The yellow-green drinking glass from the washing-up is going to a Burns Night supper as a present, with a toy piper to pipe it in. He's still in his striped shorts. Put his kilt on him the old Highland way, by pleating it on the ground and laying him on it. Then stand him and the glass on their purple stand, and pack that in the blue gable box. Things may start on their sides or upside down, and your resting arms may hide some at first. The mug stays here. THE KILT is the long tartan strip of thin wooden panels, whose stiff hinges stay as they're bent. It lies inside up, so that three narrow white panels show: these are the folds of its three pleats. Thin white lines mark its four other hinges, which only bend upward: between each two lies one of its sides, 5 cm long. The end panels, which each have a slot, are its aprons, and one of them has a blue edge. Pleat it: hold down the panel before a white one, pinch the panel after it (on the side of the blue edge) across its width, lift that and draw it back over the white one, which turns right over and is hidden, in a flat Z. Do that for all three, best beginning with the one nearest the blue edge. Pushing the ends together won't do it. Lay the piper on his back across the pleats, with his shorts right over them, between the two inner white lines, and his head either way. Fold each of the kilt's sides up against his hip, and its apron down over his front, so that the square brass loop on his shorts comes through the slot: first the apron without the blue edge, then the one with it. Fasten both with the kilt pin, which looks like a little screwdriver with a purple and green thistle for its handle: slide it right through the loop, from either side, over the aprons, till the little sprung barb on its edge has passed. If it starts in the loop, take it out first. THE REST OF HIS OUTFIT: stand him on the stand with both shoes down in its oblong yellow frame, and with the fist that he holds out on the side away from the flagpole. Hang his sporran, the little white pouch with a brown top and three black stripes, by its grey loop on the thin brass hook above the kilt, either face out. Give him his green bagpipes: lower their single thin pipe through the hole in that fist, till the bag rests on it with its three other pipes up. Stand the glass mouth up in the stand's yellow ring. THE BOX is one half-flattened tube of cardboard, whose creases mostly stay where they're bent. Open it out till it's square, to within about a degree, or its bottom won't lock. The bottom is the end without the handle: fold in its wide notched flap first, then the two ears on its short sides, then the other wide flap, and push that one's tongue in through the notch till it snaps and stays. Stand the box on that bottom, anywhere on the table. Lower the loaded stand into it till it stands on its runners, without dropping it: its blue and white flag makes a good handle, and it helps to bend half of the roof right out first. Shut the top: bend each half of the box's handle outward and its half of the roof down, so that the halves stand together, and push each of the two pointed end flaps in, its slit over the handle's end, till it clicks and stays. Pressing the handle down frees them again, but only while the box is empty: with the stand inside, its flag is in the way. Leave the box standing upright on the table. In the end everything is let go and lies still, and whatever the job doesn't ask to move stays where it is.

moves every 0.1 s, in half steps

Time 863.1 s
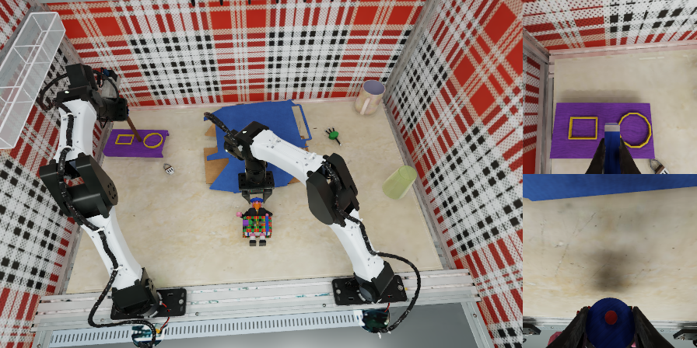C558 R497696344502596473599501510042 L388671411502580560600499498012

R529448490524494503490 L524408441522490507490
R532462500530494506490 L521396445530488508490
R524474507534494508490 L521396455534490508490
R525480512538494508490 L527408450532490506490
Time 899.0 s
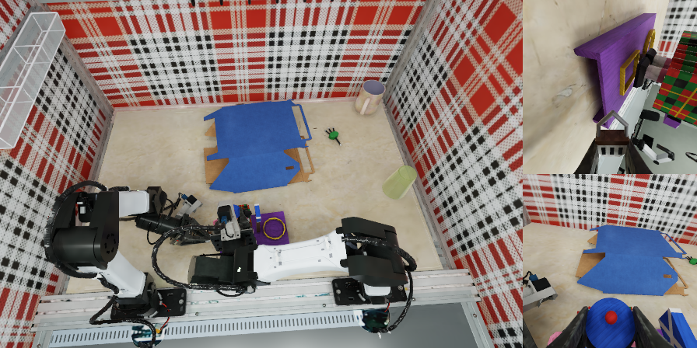C558 R481671327490523597598487513042 L461703317587547486548412502025

R508492500504502492490
R504494500
R502496500
R502494500
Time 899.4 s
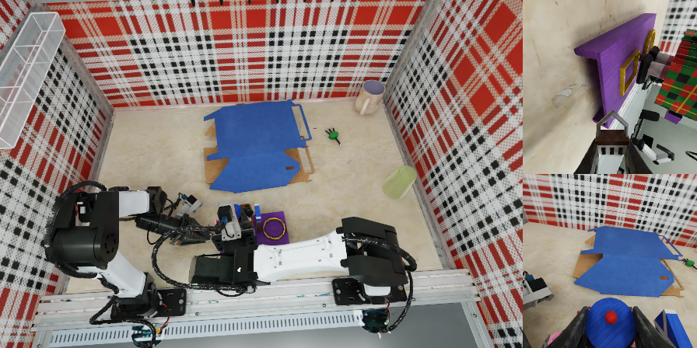C558 R482670327491522597598485513042 L461703317587547486548412502025

R500496500
R500496500
R500496500
R500496500
R500496500
R500496500
hold
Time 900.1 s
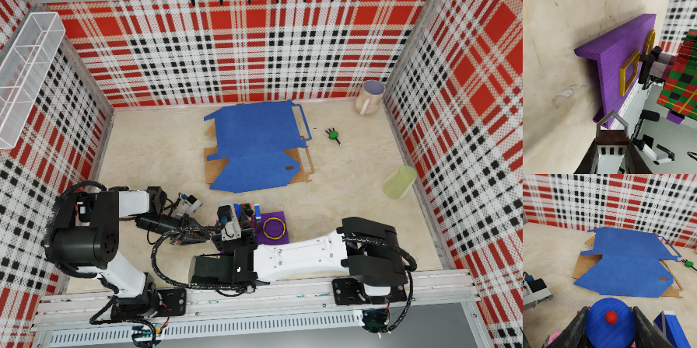C558 R482670327491522597598485513042 L461703317587547486548412502024

hold
hold
hold
R497512492494498500490
R493524484490498499490
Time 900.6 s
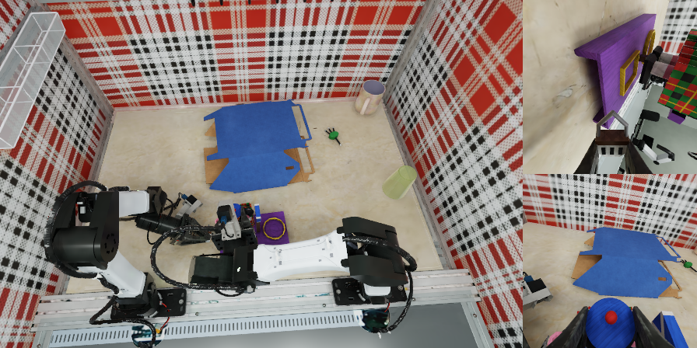C558 R482669327491522597598484512042 L461703317587547486548412502024

R493532482490498499490
R495542482490498499490
R499564488488498495490
R499576492488498495490
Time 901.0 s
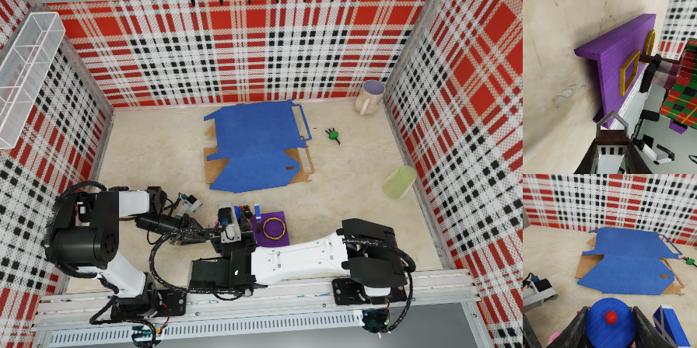C558 R481669325490522597598488512042 L461703317587547486548412502024

R498572494490498495490
R497562492489496491490
R493550488489496489490
R489546483489496491490
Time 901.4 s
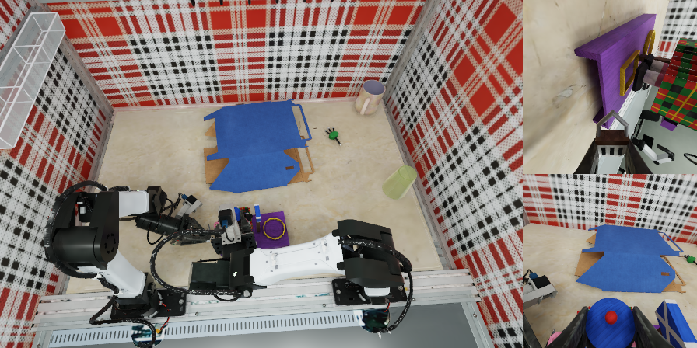C558 R481671325491522597598488512042 L461703317587547486548412502024

R487546479489496491490
R487536481494498494490
R491526483500500494490
R495526490500500494490
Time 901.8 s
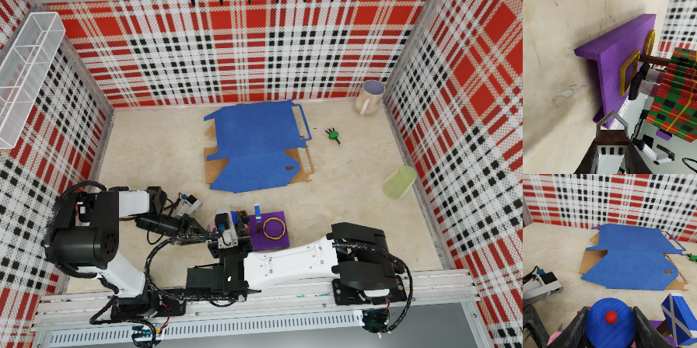C558 R479671322490523597598488513042 L461703317587547486548412502025

R498526494500500492490
R502530500499500492490
R504534502497500492490
R504534502499500492490
R502534500499500492490
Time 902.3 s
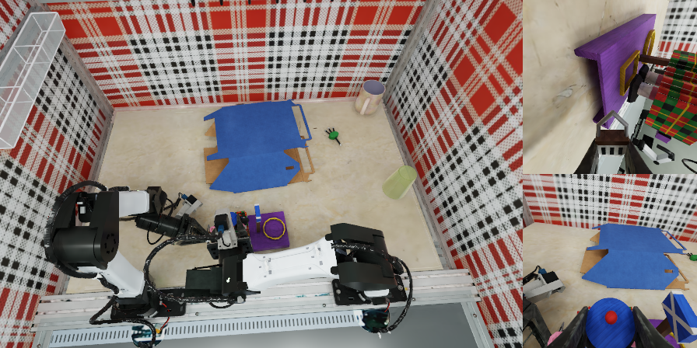C558 R479671322490523597598489513042 L461703317587547486548412502025

R502534500499500492490
R504534500499500492490
R504534500499500492490
R504534500499500492490
R504534500499500492490
R504534500499500492490
R504534500499500492490
R504528500499500492490
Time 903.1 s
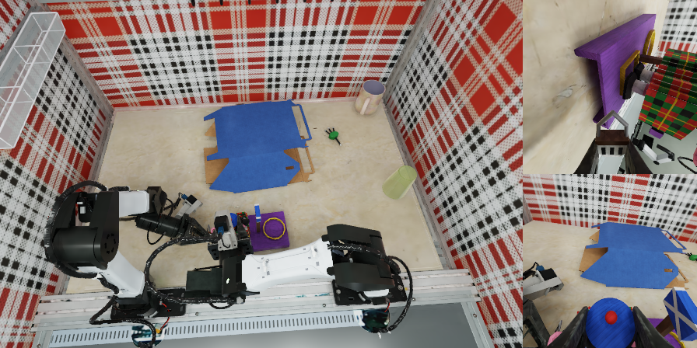C558 R479673322490523597598487513042 L461703317587547486548412502025

R502518500
R502518498
R502518500
R502518500
R502518498
R500518498
R500518498496500496490
R502518500496500496490
R502518498496500496490
R500518498494500496490
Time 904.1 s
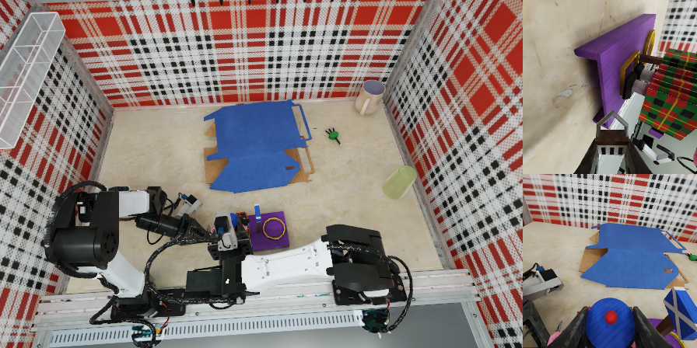C558 R479673322490522597598488513042 L461703317587547486548412502025

R500518498494500496490
R502494502502500498490
R502472506510500503490
R503466510512502503490
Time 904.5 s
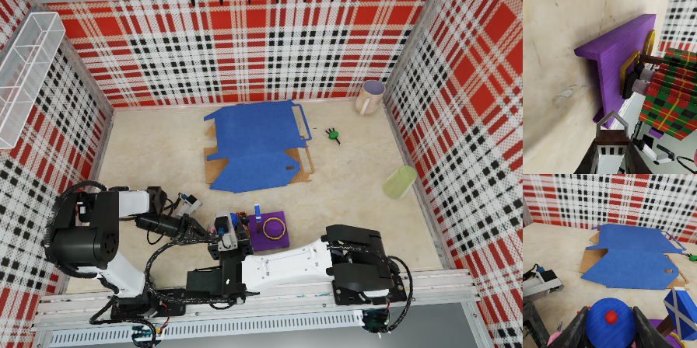C558 R479673322490520597598488513042 L461703317587547486548412502024

R509462515512502505490
R511472517504502504490
R513482519496500504490
R511486517494498504490
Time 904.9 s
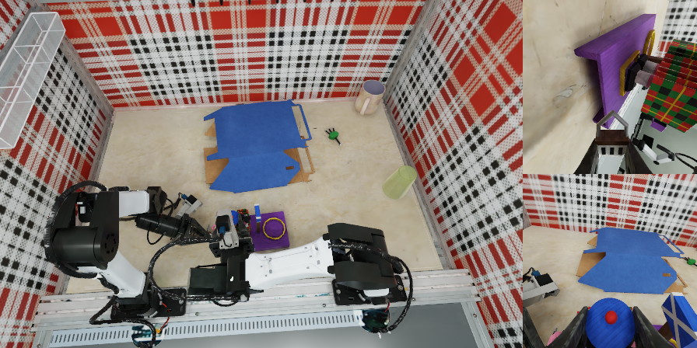C558 R480673324491518598598487512042 L461703317587547486548412502024

R509488515494498504490
R501494508494496504490
R496496502494496506490
R496502500492496503490
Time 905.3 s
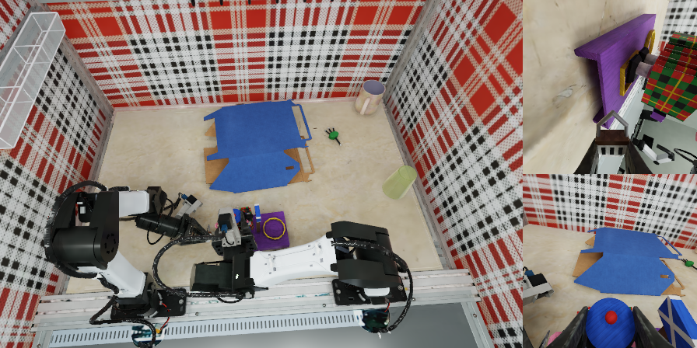C558 R481674325491518598598485512042 L461703317587547486548412502024

R496508502492496503490
R496510500492498503490
R496508500492498503490
R496508500492498503490
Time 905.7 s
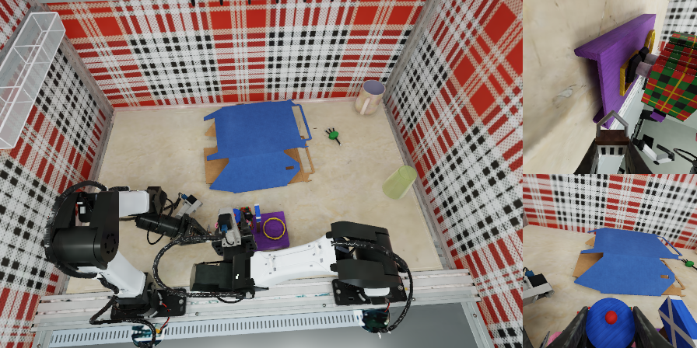C558 R481674325491517598598485512042 L461703317587547486548412502025

R498510498492496501490
R500510494492496500490
R500512494492496500490
R500512494492496498490
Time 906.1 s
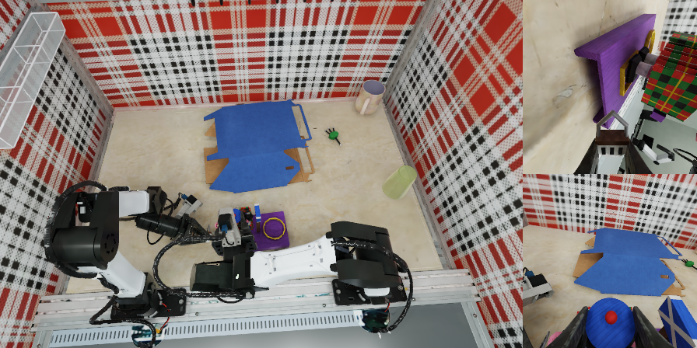C558 R481674325491517598598485512042 L461703317587547486548412502025

R500512496492496498490
R500510498492498500490
R500512498492498498490
R500512498492498498490
R500512496492496498490
R498510496492496498490
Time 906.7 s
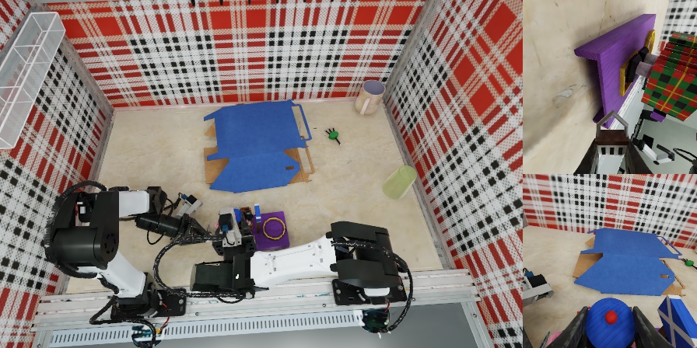C558 R482674325491517598598486511042 L461703317587547486548412502024

R498510498492496498490
R500510498492496498490
R500510498492496498490
R498512496492496498490
R498510496490496497490
R497512492490496497490
R497512488490496497490
R495512486490496497490
R491512481490496495490
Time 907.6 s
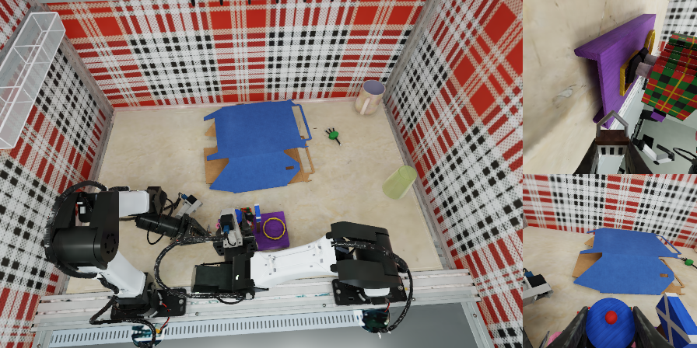C558 R482674325491517598598486511042 L461703317587547486548412502024

R487512479490496495490
R487512479492496496490
R491512483492496498490
R493512488490496497490
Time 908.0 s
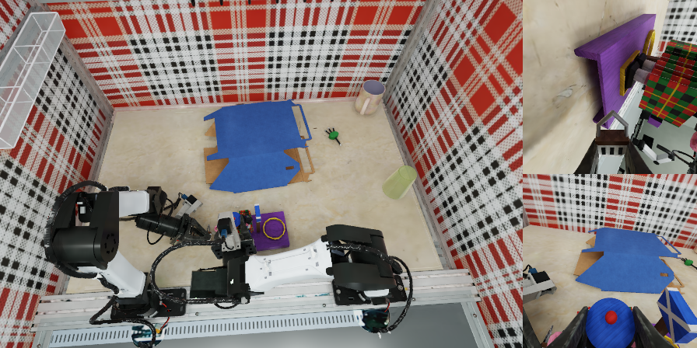C558 R481674323491517598598485512042 L461703317587547486548412502025

R495510492490498497490
R494508494492498498490
R494506494492498498490
R494506494492498498490
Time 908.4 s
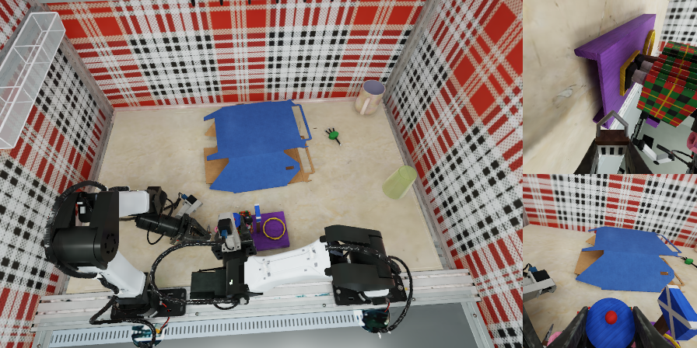C558 R481674323491517598598486511042 L461703317587547486548412502024

R492506494492496498490
R492506494492496498490
R492506494492496498490
R492506494492496498490
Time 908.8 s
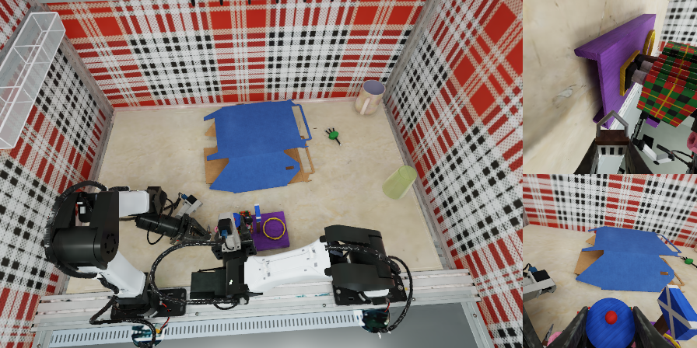C558 R481674323491517598598486511042 L461703317587547486548412502024

R492506494492496498490
R492506494492496498490
R494506494492498498490
R494506494492498498490
R494506494492498498490
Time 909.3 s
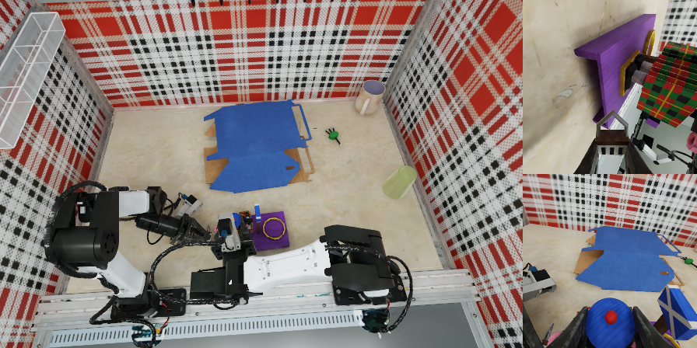C558 R481674322491518598598485511042 L461703317587547486548412502024

R494506494492498498490
R494506494492496498490
R494506494492496498490
R494506496492498498490
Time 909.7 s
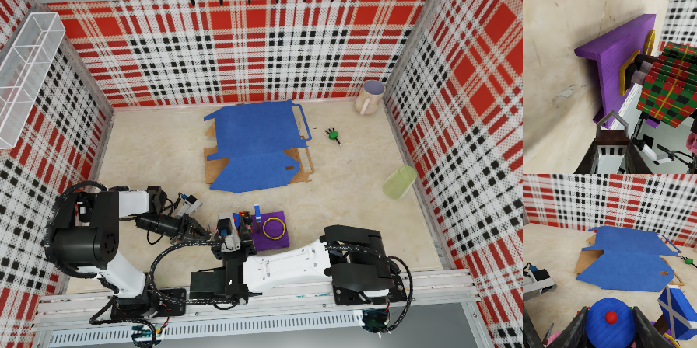C558 R481674322491518598598485512042 L461703317587547486548412502024

R494506494492498500490
R494506494492498500490
R491506491492498500490
R487506489494498498490
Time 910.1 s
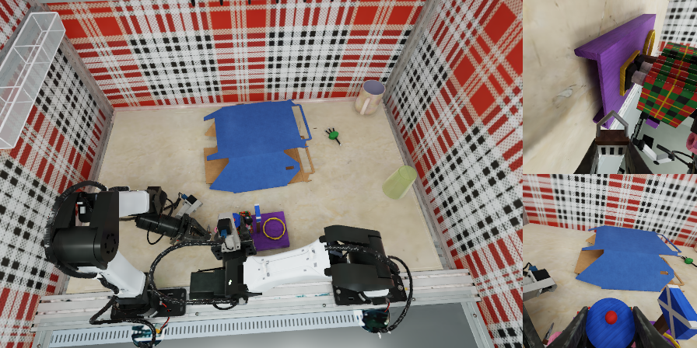C558 R481674322491518598598485512041 L461703317587547486548412502024

R487506489494498498490
R491506491494498500490
R498508496492498501490
R500508500488498503490
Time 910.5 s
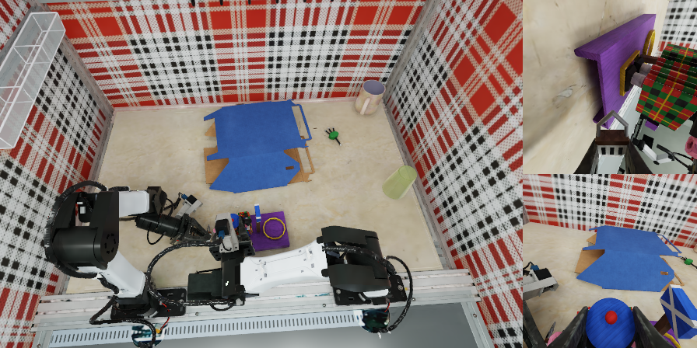C558 R480674322491518598598484512041 L461703317587547486548412502024

R504510504486498505490
R505512508484498507490
R507512510481496509490
R507514512479496509490
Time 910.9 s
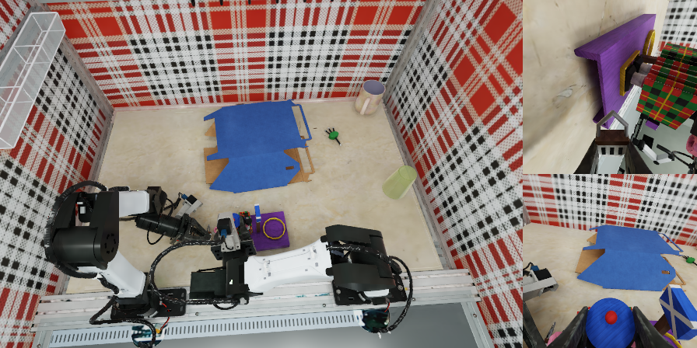C558 R481675323490520597598488513041 L461703317587547486548412502024

R505514510482496507490
R502512506486498503490
R500512504488498501490
R500512502488498501490
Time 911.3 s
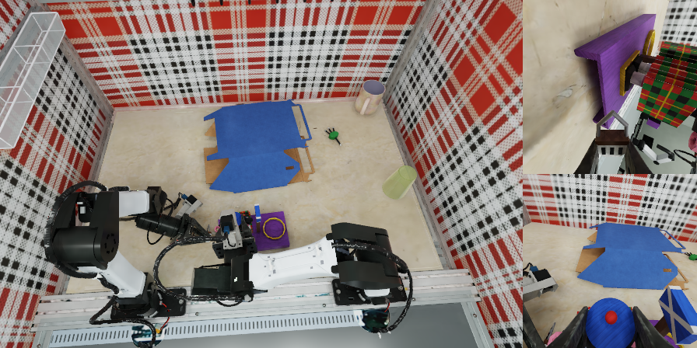C558 R482675323490521597599489513041 L461703317587547486548412502024

R500512502488498501490
R500512502488498501490
R500512502488498501490
R500512502488498501490
R500512502488498501490
R500510500490498501490
R498510498492498500490
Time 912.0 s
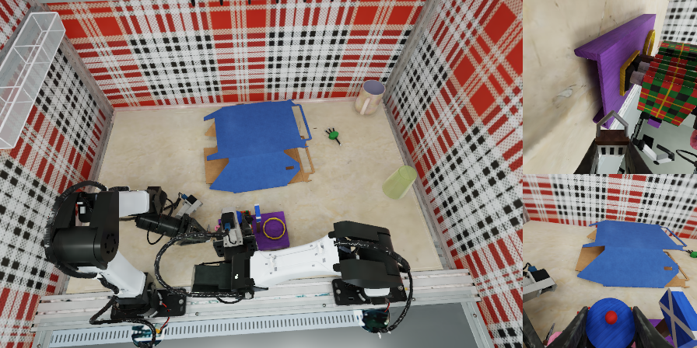C558 R482675324490524597599490513041 L461703317587547486548412502025

R498510496494498500490
R498510496494496500490
R498510496494496500490
R498510496494498500490
R498510494
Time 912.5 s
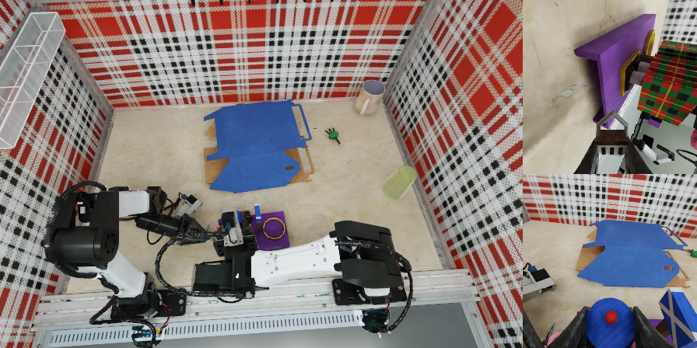C558 R482675324490524597599490513041 L461703317587547486548412502024

R496510494
R496510494496498500517
R496510494496498500517
R496508494496498498514
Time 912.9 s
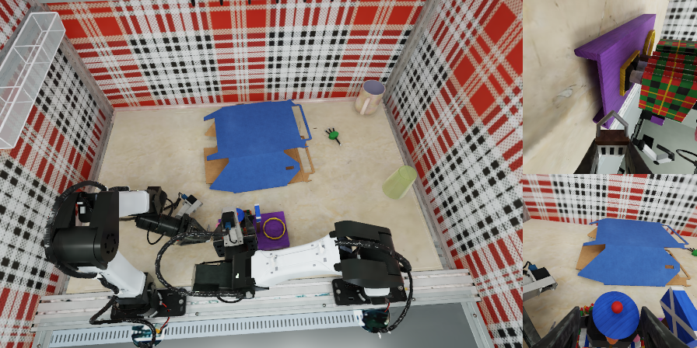C558 R482675324489525596599490513057 L461703317587547486548412502024

R498506496
R498504496
R498504496
R498504496
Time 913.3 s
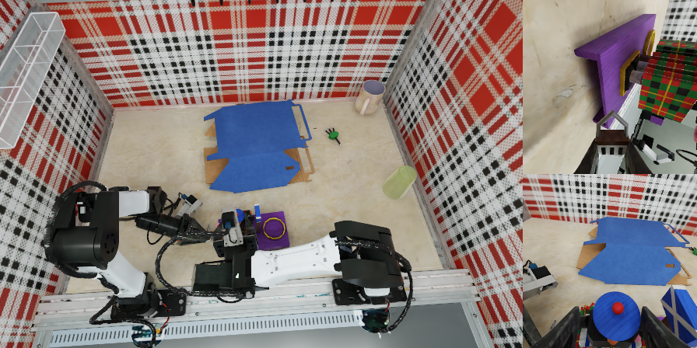C558 R482676324489526596599490514058 L461703317587547486548412502025

R498502496
R498502496
R498502496
R498502496
R498502496
R498502496
R498502496
R498502496
R498502496
hold
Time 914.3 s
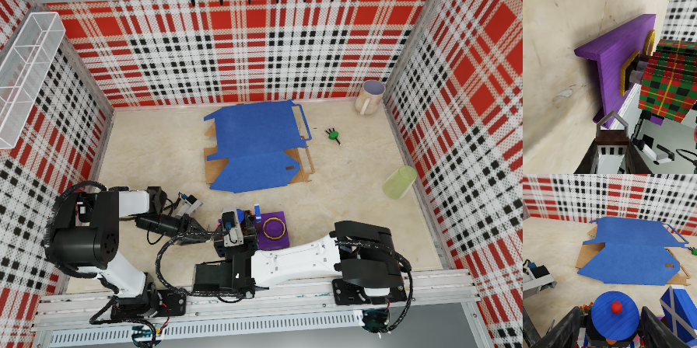C558 R482676324490526596599490514058 L461703317587547486548412502024

hold
hold
hold
R495476486504500500500 L496490494509494513490
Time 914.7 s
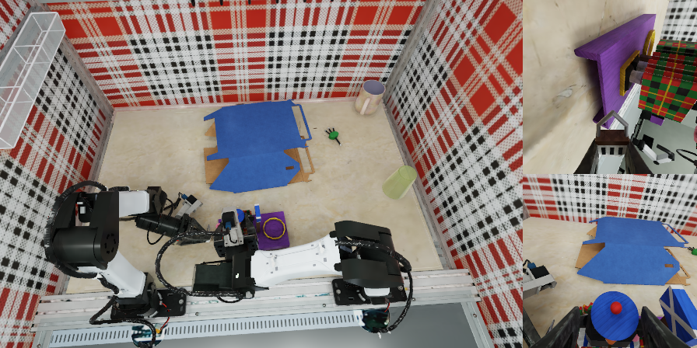C558 R482675324490526596599490513058 L461703317587548486548412502025

R494450474508500500500 L493480490518486525490
R500442468500500498508 L491472487526482538490
R512446469494502494508 L489476491523478544490
R536450500487508485500 L490488495516476539490
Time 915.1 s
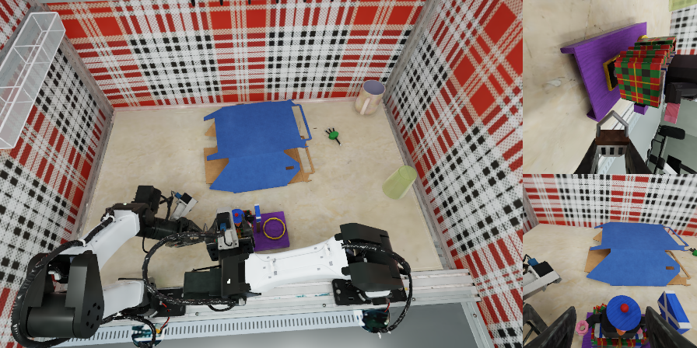C558 R480666319488528595599494514065 L460695315580560502560420490025

R552456527481510477500 L490498495508474537490
R563456544476512472500 L490502497506474532490
R556462540479510479500 L490506503504478526490
R554446537479508481500 L492504505506478524490
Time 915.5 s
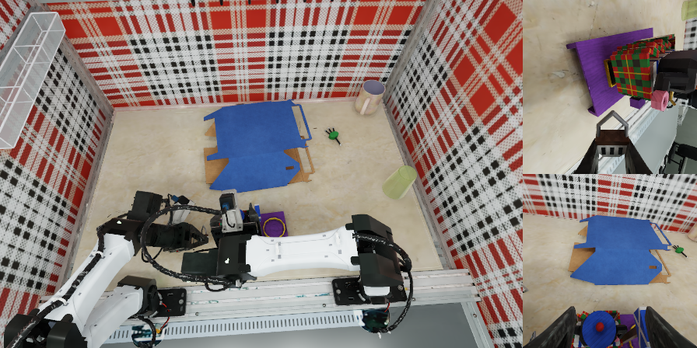C558 R486660326499539592599485507065 L460693312571569513571430492025

R556442536475506480500 L494504506510478527490
R560436542471506478500 L498498504514478529490
R552450531479504481500 L493498512515478523490
R556458534475504478500 L493494510514474525490
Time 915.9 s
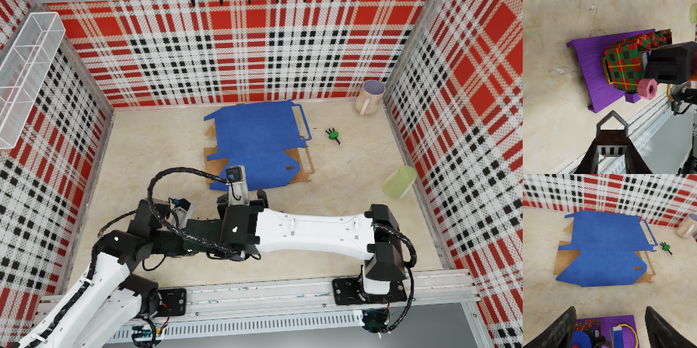C558 R492652332506547588598480504065 L461691310564574521577437489025

R560468538470504472500 L494488506516470529490
R554470537470504474500 L498484502516472527490
R561480550473502480500 L495482510520468529490
R559500550475496484500 L497476522526462530490
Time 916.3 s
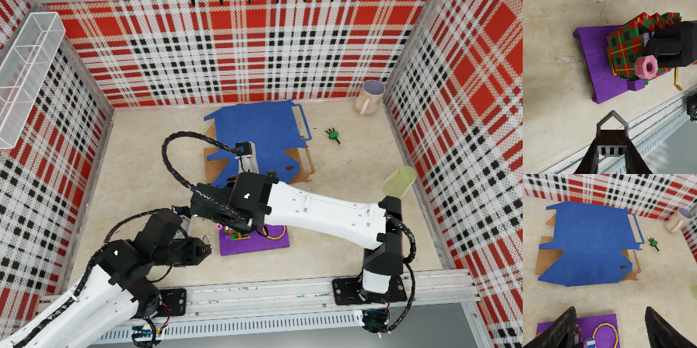C558 R499647340514557581596474502065 L463691304553581526585448489025

R555506550477492491500 L501476522528464528490
R555502554480490499500 L502470528533462524490
R551502555482486505500 L502466534535458520490
R546508559484484507500 L506462532537460518490
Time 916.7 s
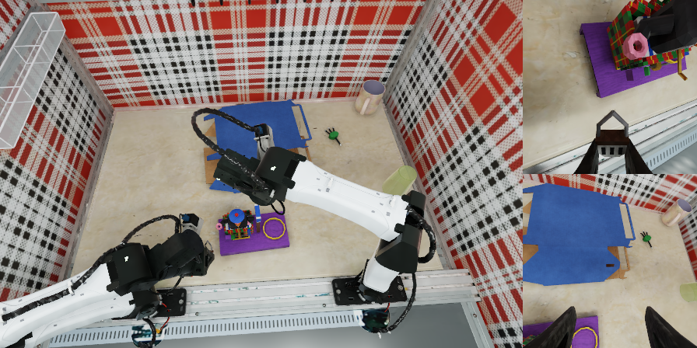C558 R510649350516566574596471505065 L465691301538586535592463489025

R527508544488484507500 L506462534533464510490
R523510546490484507500 L508462535534464508490
R525512552490482507500 L512462531533466510490
R534516558489482509500 L521462523535470512490
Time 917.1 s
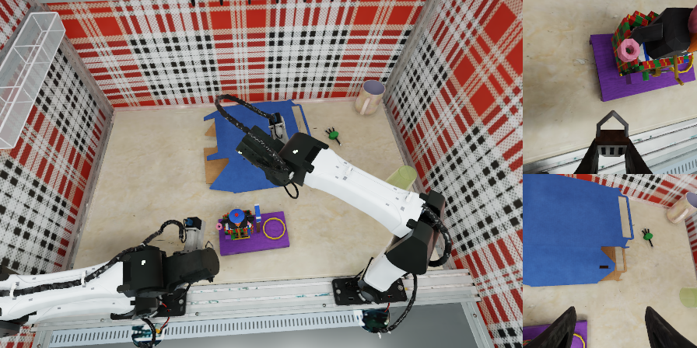C558 R518652359514572568596472509065 L466689300526585545596474494025

R529506552493486510500 L516464525532474508490
R523504550493484512500 L520466527534474506490
R523504554493482512500 L528466526534476508490
R532510560491482511500 L543462521535478510490
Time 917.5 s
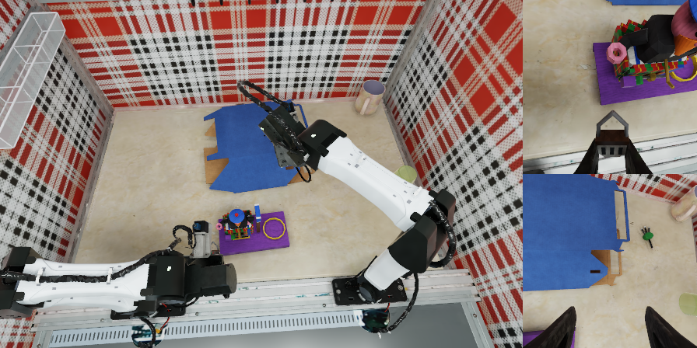C558 R526655368512577563596475513065 L470688300515583554599483499025

R529504552495484510500 L539466520534480508490
R523504552495482510500 L537472524534480508490
R523510556493482510500 L538470528534482508490
R528514564491482509500 L548470529535484512490
